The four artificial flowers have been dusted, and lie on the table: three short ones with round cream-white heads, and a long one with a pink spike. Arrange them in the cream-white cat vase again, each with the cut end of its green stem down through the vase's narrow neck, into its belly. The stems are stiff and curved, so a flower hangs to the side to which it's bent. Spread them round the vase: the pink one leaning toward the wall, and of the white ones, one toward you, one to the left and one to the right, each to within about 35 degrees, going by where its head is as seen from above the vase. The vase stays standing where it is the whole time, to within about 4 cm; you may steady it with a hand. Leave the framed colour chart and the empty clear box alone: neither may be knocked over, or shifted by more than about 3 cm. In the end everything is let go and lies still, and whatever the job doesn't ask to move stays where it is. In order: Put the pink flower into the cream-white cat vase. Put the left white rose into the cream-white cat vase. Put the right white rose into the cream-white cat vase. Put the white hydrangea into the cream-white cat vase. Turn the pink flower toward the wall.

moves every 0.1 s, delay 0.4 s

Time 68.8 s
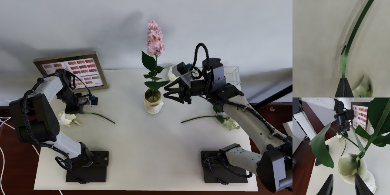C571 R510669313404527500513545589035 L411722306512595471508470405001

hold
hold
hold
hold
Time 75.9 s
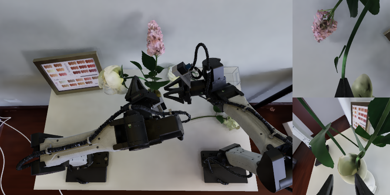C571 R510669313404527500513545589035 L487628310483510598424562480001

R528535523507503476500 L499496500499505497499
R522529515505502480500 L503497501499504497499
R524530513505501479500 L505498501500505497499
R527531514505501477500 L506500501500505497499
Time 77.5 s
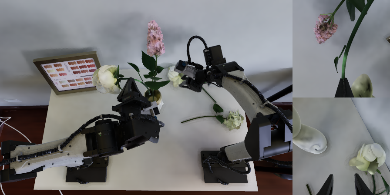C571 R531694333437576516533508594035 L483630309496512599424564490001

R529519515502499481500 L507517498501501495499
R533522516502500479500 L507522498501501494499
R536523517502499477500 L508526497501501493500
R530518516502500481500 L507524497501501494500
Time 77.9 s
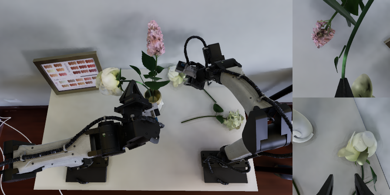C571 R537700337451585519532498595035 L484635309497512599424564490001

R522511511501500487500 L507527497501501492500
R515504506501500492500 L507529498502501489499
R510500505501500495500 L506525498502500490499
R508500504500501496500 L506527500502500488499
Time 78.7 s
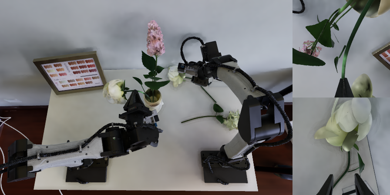C571 R548709345475594522527485595035 L484656309498511599424565491001

R501502497 L509521505500501489499
R500500497 L509521505499502490499
R499500498 L508515505499502491499
L508513504499502491500
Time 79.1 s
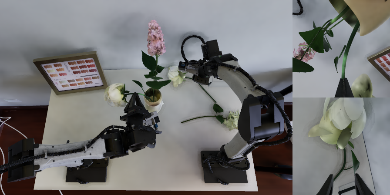C571 R549708346477594524528483595035 L483662309498510599428569492001

L507513504499501492499
L507515505499501492499
L507516505499501493499
L506516505499502493499
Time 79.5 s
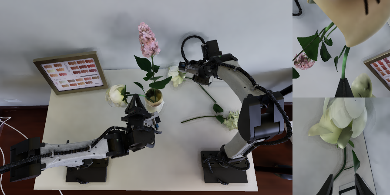C571 R550709346478595523528483595035 L484667309499510599432573492001

L506514504499502494500
L506512504499502496500
L506510503499501498500
L505510503
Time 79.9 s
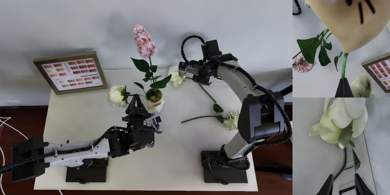C571 R550709346478595523528484595035 L484669310499510600436576492001

L505509503
L505509503
L504507502
L502505501
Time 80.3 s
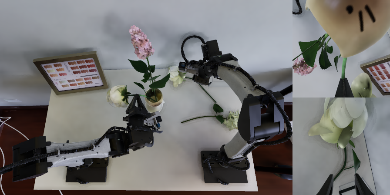C571 R550709346478595523528484595035 L484670310500510600438578492001

L501503500
L501503500
L501502500
L501502500
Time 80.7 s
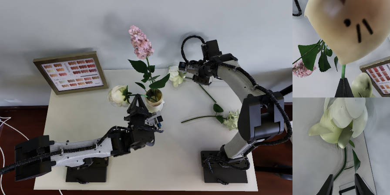C571 R550709346478595523528484595035 L485672311500510599439579492001

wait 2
R496506502502500500500 L500501500499500500514
R492512505504499500500 L500501500499500500513
R489522506505500499500 L500500500500500501532
R486531508506500499500 L499498500500500501523
R487534509506501498500 L499497496500500500512
R491531513506502499500 L499497491
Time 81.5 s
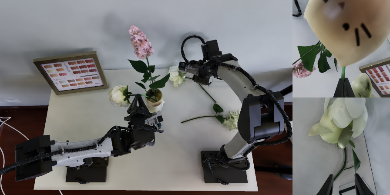C571 R549709346478595523527483595035 L485673311501511599440579492008

R494525514506502499500 L499495485
R496522513505502500500 L498492481
R497518510504502500500 L497488478502498498500
R498516506503502499500 L496483479502497497500
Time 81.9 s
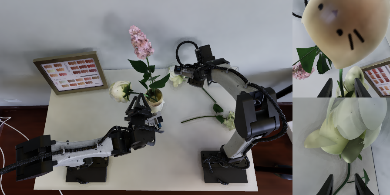C571 R545717347478594525525481595035 L485674311501512599439579491035

R499512503 L494481480503497496500
R500509501 L492482479503497496500
R501508500 L483488476503500497500
R501508499 L475491473503502498500
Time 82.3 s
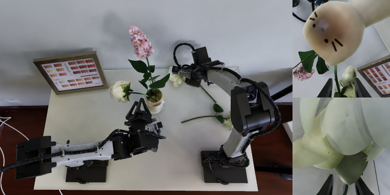C571 R544722350478593528526478594035 L486676306503514599436576491035

R501508499501501499492 L463494476503504499500
R501508498500501499492 L453494481504504499500
R501507499 L449495486504504499500
R501504500500501500493 L449494494505502501500
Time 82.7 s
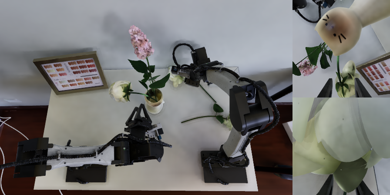C571 R543723351478593529526477594035 L486675299505515599438578491035

R500502500501501500493 L450492500505500502500
L449491504506498502500
R500500499500500500492 L450487508506496502500
R501501498499500500492 L451486511507494503500
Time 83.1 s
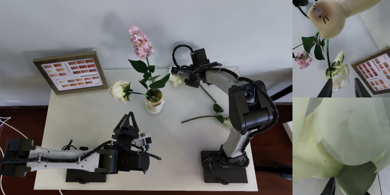C571 R543725351479593529526477594026 L474676293512517598440580493035

L457485511507493504500
R501500499499500500495 L459485511506491507500
R501500499499500500495 L461484510506491508500
R500500499499500500495 L471488507505493508500
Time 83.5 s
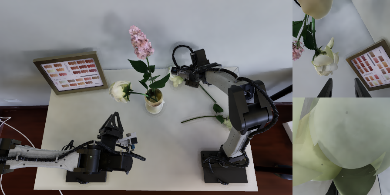C571 R543725351479593530527476593017 L462676293512517598442581493035

L482491503505496507500
R501500499499500500494 L492492501504498505500
R500501499499500500495 L495494501504498506500
R500500499 L495494501504498504500
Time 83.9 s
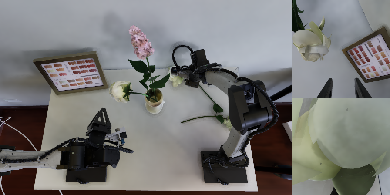C571 R543725351479593530527476593007 L448673297504515599443582490035

L495494501504498503500
R501493500 L495495501504498501500
R500486500 L496495500503498499500
R495472498502499502498 L498496500502498498500
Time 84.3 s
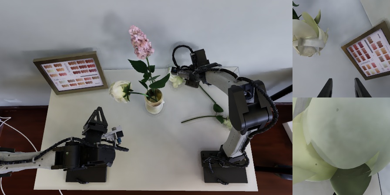C571 R543725351479593530527476593002 L446672297503514599441580490035

R490459495504497505498 L500497500
R485448492507496510498
R479439491509495515498
R476441489509494517498
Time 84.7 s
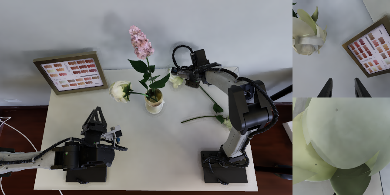C571 R544725350479594528527478594002 L445671297501511599439579492035

R475448483508493518498 L500498500
R475452479507493519498 L501498500
R475455479507493519498
R474450480508492521498
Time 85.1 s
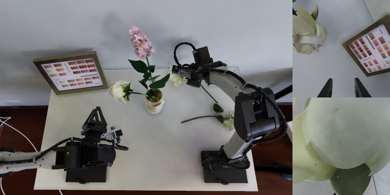C571 R541714348473591531527476593002 L445671297500510599439579492035

R473448481509492522498
R475450482509492521498
R475448483510492521498
R474446483511491522498
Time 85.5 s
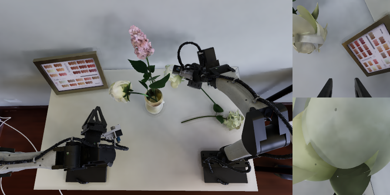C571 R537703342459585534526475593002 L445671297500511599440579492035

R475448484511492521498
R474445484512491522498
R474443483513491522498
R475446484513491521498
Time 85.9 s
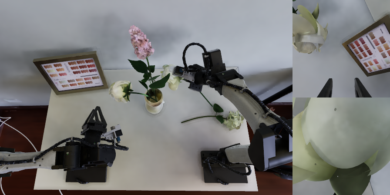C571 R532692336444575534525476594002 L445671297500510599439579492035

R475444482514491522498
R475442481514490522498
R477444481513490521498
R477441481514490522498
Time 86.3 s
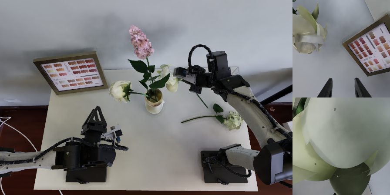C571 R527681331431563535524475594002 L445671297500510599439579492035

R478440479514490522498
R479443478514490521498
R480439477514489521498
R480438476514489522498
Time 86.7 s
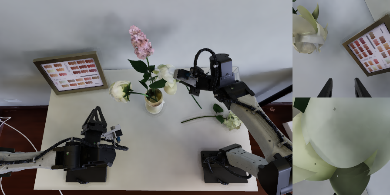C571 R521671326420549534523473593002 L445671297500510599439579492035

R482440476514490521498
R483440474515490521498
R485437473515489521498
R486438474515490520498
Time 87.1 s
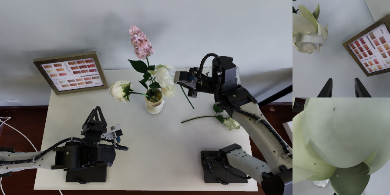C571 R516660321411533531522471593002 L445670297500510599440579492035

R488437472515489521498
R489439471515490521499
R491442471515490520498
R495451476514493516499
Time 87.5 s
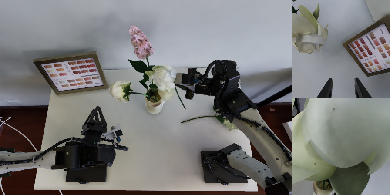C571 R510648316405517525519469593002 L445670297500511599440579492035

R498454477513494514499
R499459478512495513499
R500461478512495513499
R501463479511495512499
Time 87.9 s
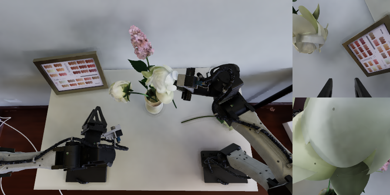C571 R506637310402501518517467593001 L445671297501511599440579492035

R502467482511496511499
R502469482510496510499
R502471483510497509499
R502473484509497509499
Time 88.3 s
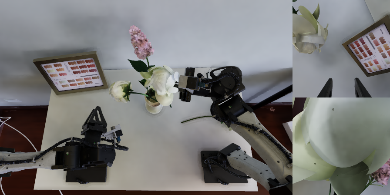C571 R504631307401492514516465592001 L445671297501511599440579492035

R502474484509497508499
R503476486509497508499
R503479487508498506499
R504481489508499506499
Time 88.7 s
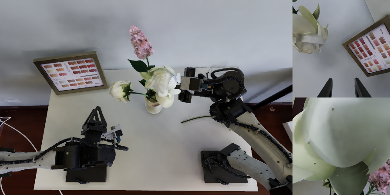C571 R503626305402487511515463592001 L445671297501511599440579492035

R503484490507499505499
R504484490507499505499
R504484490507499505499
R504486491506499504499
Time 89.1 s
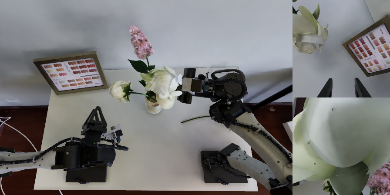C571 R503624304402484509515462591001 L445671297501511599440579492035

R503489492505500503499
R503492494504500502499
R502496497
hold
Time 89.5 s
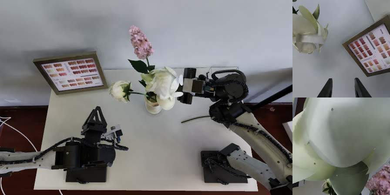C571 R503623303402481508515460591001 L445671297501511599440579492035

R500503502
R500503502
R500503502
R500503502
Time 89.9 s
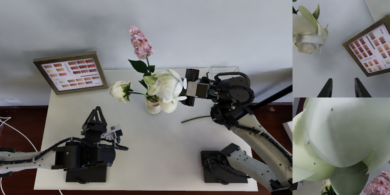C571 R504619301403478507516457589001 L445671297501511599440579492035

R499502502
R499502501
hold
R500501501
R500501501
R499501501
hold
hold
R500501502
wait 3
R498500500502499500499
R496499499505499501499
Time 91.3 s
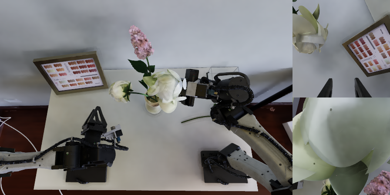C571 R504620301403479507516457589001 L445671297501511599440579492035

R493498499509498502499
R491496497512498503499
R489495495517497505499
R489493493520497506499
R490496493522497507499
R490501492523497507499
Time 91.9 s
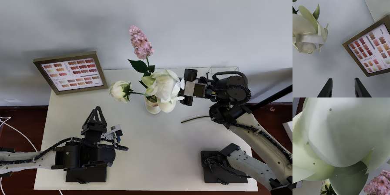C571 R503621302402479507515456588001 L445671297501511599440579492035

R494508492519497506499
R498515493515498506499
R502518494510498505499
R504519494507499505499
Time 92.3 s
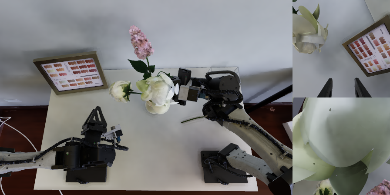C571 R499622302403476501514445582001 L445671297501511599440579492035

R504523492505499505499
R505528491505499505499
R502533490505499504499
R498535488506499503499
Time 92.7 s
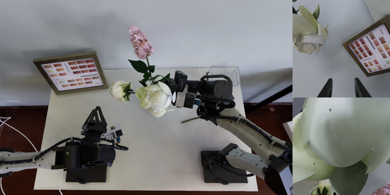C571 R497629301404473496515436575001 L445671297501511599440579492035

R498521488506499504499
R496521490509500503499
R494523492512502502499
R494522495510502501499
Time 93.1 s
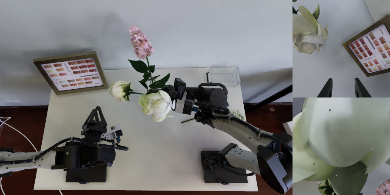C571 R498639300404472496515435575001 L445671297501511599440579492035

R493526497511502499499
R494524498513503499499
R494525498512502498499
R495524498512502498499
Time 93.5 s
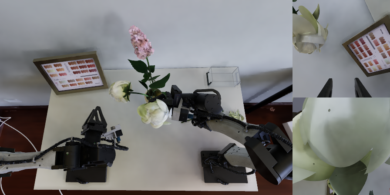C571 R496650296404474492512431572001 L445671297501511599440579492035

R497520499512501499499
R498518498511500499499
R499515496510500499499
R500509495508499499499
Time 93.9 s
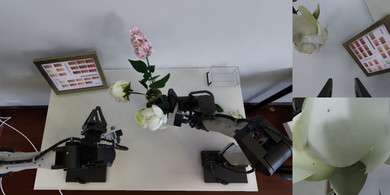C571 R493659296403478491511425565001 L445671297501511599440579492035

R500508496507499500499
R500509497505499499499
R500512498505499499499
R500511497505499499499
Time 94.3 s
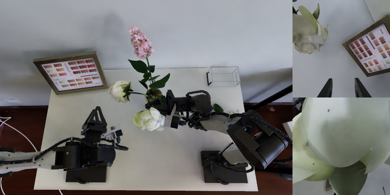C571 R492664297402481491510420559001 L445671297501511599440579492035

R500512498505499498499
R501509497504499499499
R501506497
R501506498
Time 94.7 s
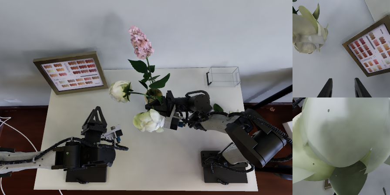C571 R492666297402483490509417555001 L445671297501511599440579492035

R501505498
R501505498
R500505498
R500505498
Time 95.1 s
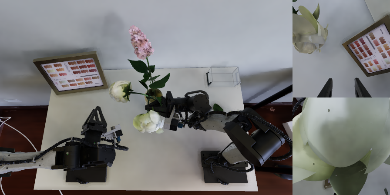C571 R492668296402484489508415552001 L445671297501511599440579492035

R500505499
R500504500
R500504500
R500503500
R500503501
R500502501
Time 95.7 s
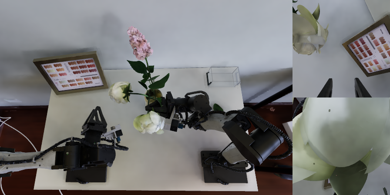C571 R492668296402483488508414551001 L445671297501511599440579492035

R499502501
hold
hold
hold
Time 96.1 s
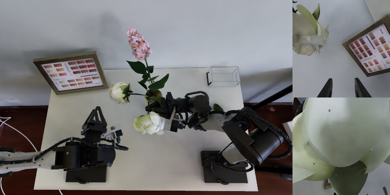C571 R492669295402484488508414550001 L445671297501511599440579492035

hold
R500501501498500499514
R500500501499500500513
R500499501499500500509
R500496500
R501494499
R501494499
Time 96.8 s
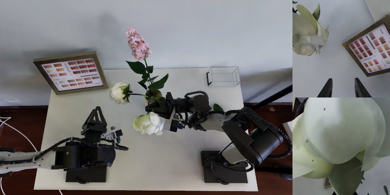C571 R492670296402485488507414551009 L445671297501511599440579492035

R501494499501500502522
R501494499501500502522
R501494499501500502511
R501494499
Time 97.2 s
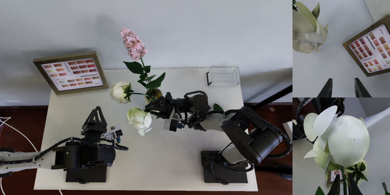C571 R492671296402486488506415552014 L445671297501511599440579492035

R501495499
R501495499
R508498500502500500500
R515501501
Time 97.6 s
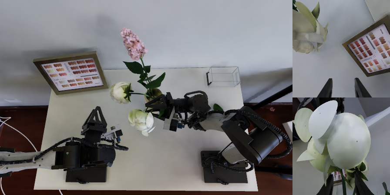C571 R492670296402486488506415553035 L445671297501511599440579492035

R528503503501500497500
R538505503501499496500
R529503499501498496500
R523502499495501497500
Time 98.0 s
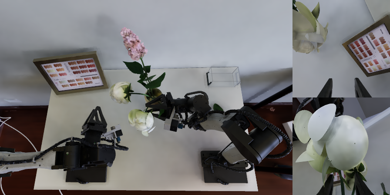C571 R493670296402485488507415552035 L445671297501511599440579492035

R520501500488505498500
R522502506482510499500
R522502512478513500500
R518503516475516502500
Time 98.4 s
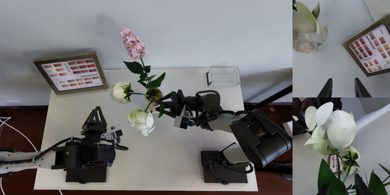C571 R503670299401487492507414551035 L445671297501511599440579492035

R517504519473517503500
R516504520473518504500
R517505523473519504500
R517506523473520504500
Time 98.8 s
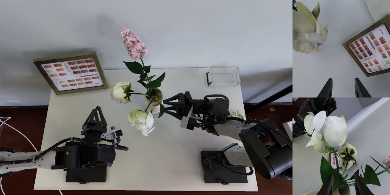C571 R509669298401485502513421560035 L445671297501511599440579492035

R517508524473520505500
R518511524472520505500
R518514524472520505500
R518514522472519506500
